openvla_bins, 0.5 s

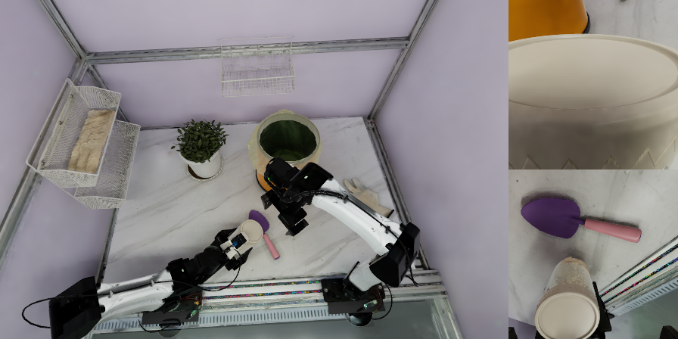R 73 153 814, -26 57 78, 61 72 -32, 95. L -43 239 894, 63 -33 70, 62 75 -21, 77. Camera 983, -2 -51 -86

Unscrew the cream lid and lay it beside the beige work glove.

119 130 126 113 123 147 254 141 138 121 135 99 109 95
